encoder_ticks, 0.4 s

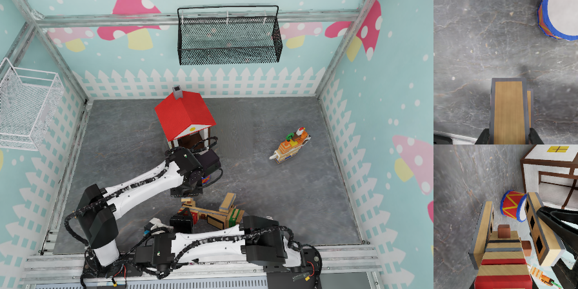R joints 90 117 94 -78 53 9, 133 50 134, 80 -12 -59, 60 2 80, 31. L joints -55 104 91 -80 -10 -60, 212 59 133, 10 15 -98, 9 -99 -14, 31. Camera -105 -27 986, 51 -3 -86, -3 -100 2
3073,3383,3115,1158,2653,2151,31,1426,3229,3080,1139,1935,1369,31

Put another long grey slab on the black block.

3073,3383,3114,1158,2649,2151,0,1413,3167,3000,1252,1916,1348,0
